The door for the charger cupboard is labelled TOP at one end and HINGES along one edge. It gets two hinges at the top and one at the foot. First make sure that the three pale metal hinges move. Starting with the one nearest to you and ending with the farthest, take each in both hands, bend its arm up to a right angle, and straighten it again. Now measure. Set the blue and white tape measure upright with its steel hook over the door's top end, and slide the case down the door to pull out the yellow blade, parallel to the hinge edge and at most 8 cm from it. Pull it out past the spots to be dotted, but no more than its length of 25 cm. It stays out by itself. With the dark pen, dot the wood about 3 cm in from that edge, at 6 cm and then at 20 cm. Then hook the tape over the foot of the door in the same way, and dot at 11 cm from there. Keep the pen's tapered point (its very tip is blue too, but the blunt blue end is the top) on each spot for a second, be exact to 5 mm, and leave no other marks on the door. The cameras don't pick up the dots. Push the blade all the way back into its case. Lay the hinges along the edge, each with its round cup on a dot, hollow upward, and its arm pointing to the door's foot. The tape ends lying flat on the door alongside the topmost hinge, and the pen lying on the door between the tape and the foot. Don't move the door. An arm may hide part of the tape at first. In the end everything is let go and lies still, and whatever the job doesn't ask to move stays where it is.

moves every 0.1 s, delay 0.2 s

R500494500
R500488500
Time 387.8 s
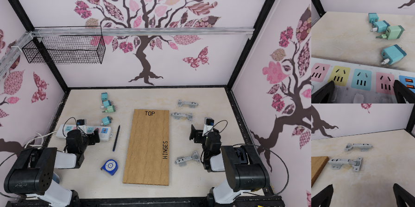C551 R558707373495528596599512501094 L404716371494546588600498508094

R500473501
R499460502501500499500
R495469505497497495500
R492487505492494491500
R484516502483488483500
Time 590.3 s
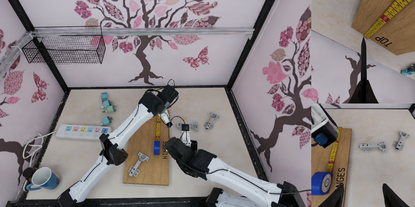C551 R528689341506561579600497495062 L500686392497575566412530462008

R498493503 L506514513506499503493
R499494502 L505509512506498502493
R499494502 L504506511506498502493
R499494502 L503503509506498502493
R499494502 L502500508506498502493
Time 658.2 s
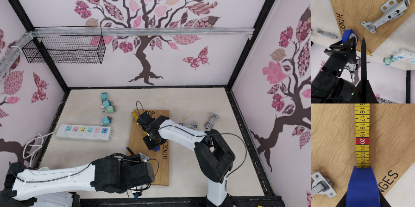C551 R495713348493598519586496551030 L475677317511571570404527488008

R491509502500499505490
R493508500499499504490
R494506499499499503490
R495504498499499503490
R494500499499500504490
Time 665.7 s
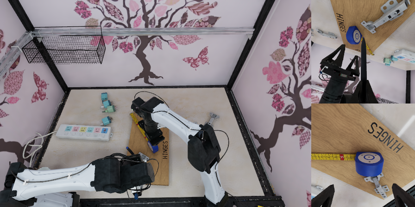C551 R491699350497600502551503414091 L475677317511571570404527488008

R508511493496501495500
R508510493496501496500
R508510493496501495500
R508510493496500495500
R508510493496500495500
R507510493497500496500
R507510494497500496500
R508510493496500495500
R508510493496500495500
R508510493496500495500
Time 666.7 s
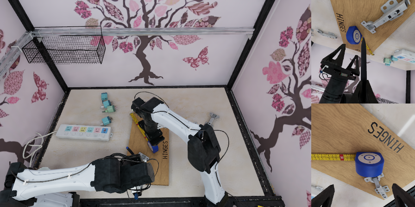C551 R491699350497600502551503414091 L475677317511571570404527488008

R507509493497500496500
R507509493497500496500
R508510493496500496500
R508510493496500495500
R508510493496500495500
R508510493496500495500
R508510493496500495500
R508509493497500496500
R507509494497500496500
R507509494497500496500
R506507495497500496500
R506507495498500496500
R509511493498500496500
R512515491498500496500
R511513491498500497500
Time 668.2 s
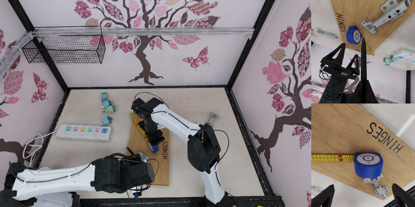C551 R491700350498600501551502414091 L475677317511571570404527488008

R508505495
R505507498
R507515498501499499500
R505523498
R500526502
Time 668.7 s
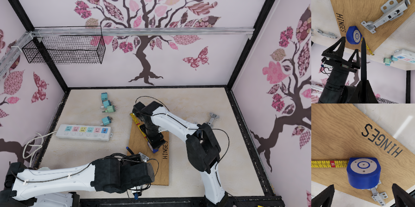C551 R493707348500600498551498414091 L475677317511571570404527488008

R499526504
R501529502
R503527499
R504521498
R504514499
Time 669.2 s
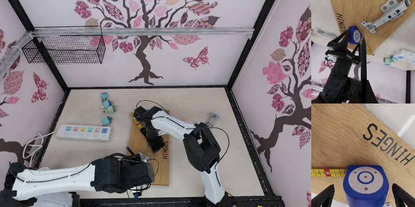C551 R492714348499600500551501414091 L475677317511571570404527488008

R505510498
R506509496499500497500
R507509495498500496500
R508509495498499496500
R508508495498499496500
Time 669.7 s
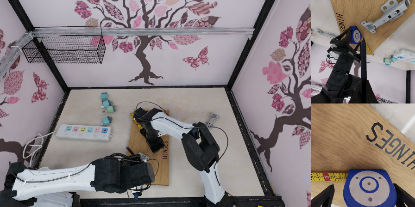C551 R492716349498600501551502414091 L475677317511571570404527488008

R508508495498499496500
R508508495498499496500
R508508495498500496500
R508508495498499496500
R508509495498499496500
R508508495498500496500
R508508494498500496500
R508509494498499496500
R508508494498499496500
R508508495498499496500
R508507495498500496500
R508508495498500496500
R507508495498499496500
R507507495498499496500
R507507495498499496500
R507507495498500496500
R507508496499499496500
R507508496499499496500
R507507496499499496500
R508508495498500496500
R508507495498500496500
R511511493498499496500
R514514491498499496500
R514513491498499496500
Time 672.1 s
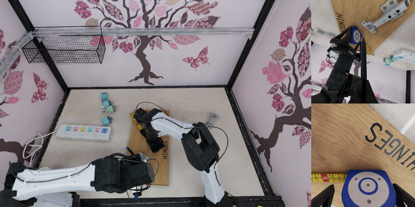C551 R492717349498600501551502414091 L475677317511571570404527488008

R511507494499499497500
R503498500
R500494502
R500494501
R501496500
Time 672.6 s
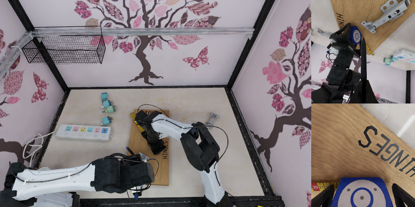C551 R493720348499600500551500414091 L475677317511571570404527488008

R505501496499499496500
R507503494498499496500
R506503495498499496500
R506503495498499496500
R506503495498499496500
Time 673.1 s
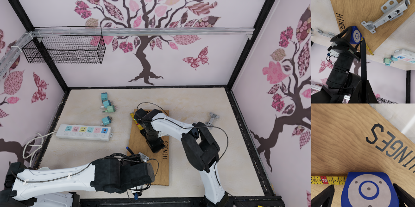C551 R492718349498600501551502414091 L475677317511571570404527488008

R506503495498499496500
R506503495499499496500
R505503496499499497500
R504503497499499497500
R505503497499500497500
R504503497499499497500
R504503497499499497500
R504503497499499497500
R504503497499499497500
R504503497499499497500
R504503498
R503502499
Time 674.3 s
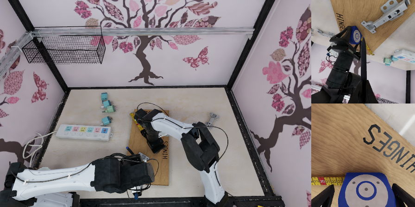C551 R493718349499600500551500414091 L475677317511571570404527488008

R502501499
hold
hold
R501500500500500500460
R501500500500500500460
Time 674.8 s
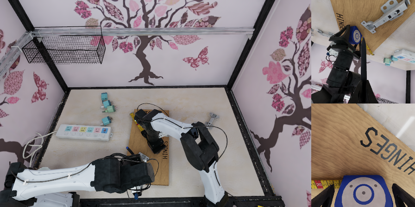C551 R494719348501600499551499414091 L475677317511571570404527488008

R501500500500500500460
R500499500501500500460
R500499500500500500460
R500499500500500500460
hold
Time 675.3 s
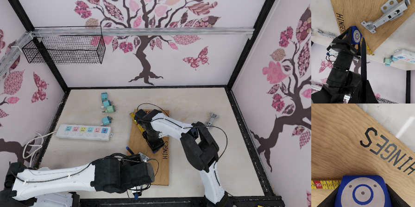C551 R494719348501600499551499414064 L475677317511571570404527488008

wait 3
R500494500 L500501500499499499493
R500489500 L500501500498498498493
R499473500 L499504500494492493493
R499459501 L499506500490487488493
R499460501 L497509501485479482493
R502467498 L496510501482474478493
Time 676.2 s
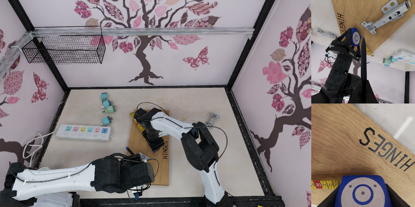C551 R493714349501600499551498414064 L475678317511572568406531483008

R505479497500494500490 L497512499479470475493
R505484498500489500490 L497513497478468475493
R503483504501478501490 L498512496477467475493
R501481508502469502490 L499511495477466475493
R502481512502461502490 L500510494476465476493
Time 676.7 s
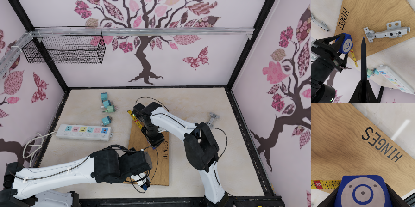C551 R494707348503600498559496419064 L473681318510582556431546445008

R504485513502457501490 L500509493476464477493
R505489513501455500490 L501508493476463478493
R505492512500453500490 L501509493476463479493
R504495512500452500490 L502508493476463480493
R504496512500452500490 L502506492475462480493
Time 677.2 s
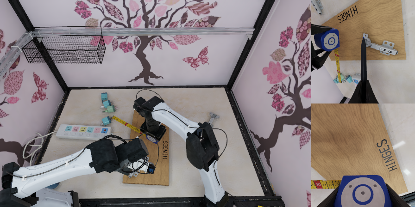C551 R494701353501600500590499457064 L471683318513591540476542412008

R504496512500452501490 L503504492475462481493
R503497513500451501490 L504503492475462482493
R503497513501451501490 L504502492474462483493
R502497513501451501490 L504502492474462484493
R502498513501451501490 L504500492473462485493
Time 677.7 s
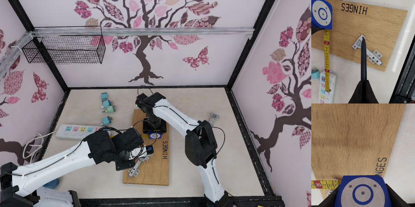C551 R496701357502600499600498508064 L471683317518595526523521405008

R502498513500452502490 L505499492473462485493
R503498514500452502490 L506497492472462486493
R503498513500452502490 L506496492472462486493
R502498513500451502490 L506494492471462487493
R502498512500451502490 L506493492471463487493
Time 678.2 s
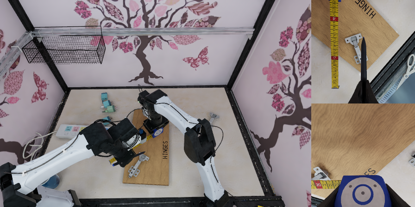C551 R498701361502600500579499561064 L471682317526596510566490426008

R502503512500452501490 L507491493470463488493
R503508511500453501490 L507490493469463488493
R502511510500459501490 L507489493468464489493
R500513509500465502490 L507488493467464489493
R499514506500476502490 L507487494466465490493
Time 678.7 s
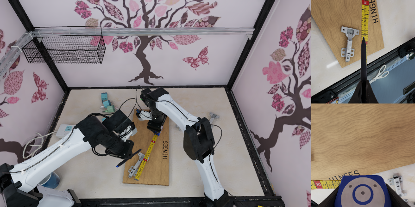C551 R500702365503600500528500596064 L471678317539592497589461477008

R499515504499485502490 L507485494466465490493
R498516503499492502490 L507484495465466490493
R498516503500496502490 L507483494464467490493
R498514502500498502490 L506481495463468490493
R498511501 L506480496462468490493
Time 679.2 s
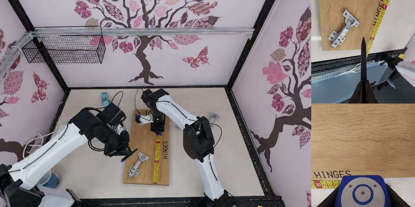C551 R500706367503600500508500600064 L472673318552584488582454532008

R498506502 L506481496465473491493
R498505501 L506483495468477491493
R498503501 L506487494475485493493
R499503501 L506491494481490494493
R499502500 L506493494487495495493
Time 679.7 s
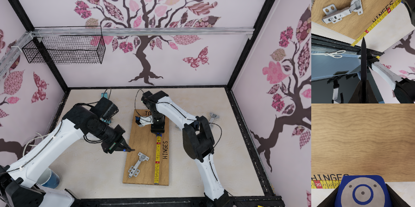C551 R500709367503600500507499600064 L472667320564575483561465571008

R499502500 L505495495490498496493
R499502500 L504496496492499496493
R499502500 L504496496493500496493
R499502500 L504497496494500496493
R499502500 L504497496494500496493
